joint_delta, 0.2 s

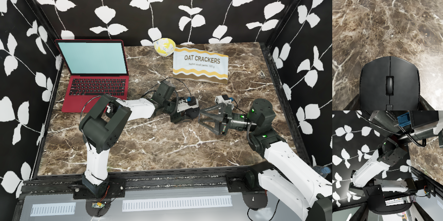R joints 15 49 21 19 -61 94, 198 -96 221, 22 97 -8, -24 -2 -97, 53. L joints -39 117 65 4 38 37, 301 -79 40, 1 -82 -58, -100 0 -2, 61. Camera -97 47 858, 46 -2 -89, -4 -100 0

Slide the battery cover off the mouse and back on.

R500500500500500500495 L501501509464503498490
